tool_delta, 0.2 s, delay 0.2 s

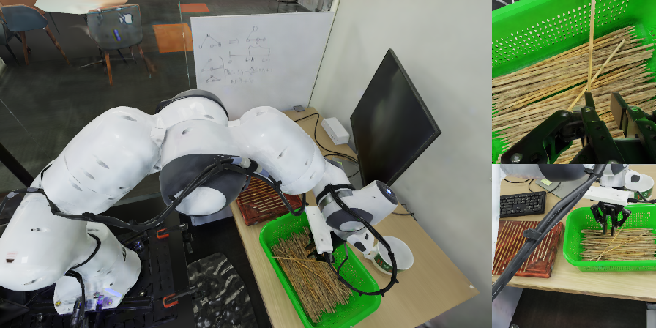R 259 770 318, -32 95 -5, -8 2 100, 25. Camera 875, 4 74 67, 100 -6 0

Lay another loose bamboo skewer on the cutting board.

R494490510497501500500
